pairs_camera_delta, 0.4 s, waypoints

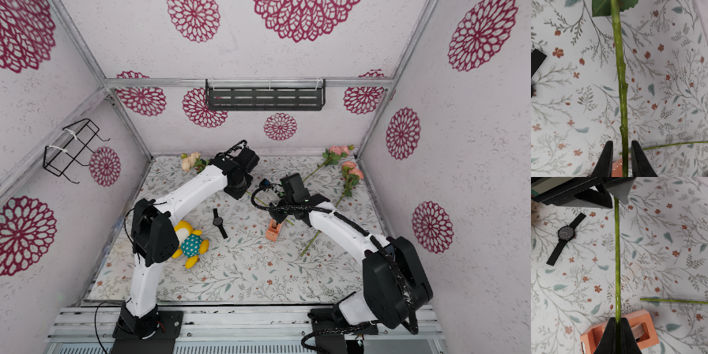R 17 115 763, -51 16 84, 63 -59 50, 4. L -99 48 819, -1 26 97, 56 -80 22, 16. Camera 797, 0 -64 -77

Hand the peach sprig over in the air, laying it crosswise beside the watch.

R: position x=+1 y=+0 z=+0 rotation rx=-0.1 ry=+0.1 rz=+0.1 grip=-4 | L: position x=+1 y=-2 z=-2 grip=-16
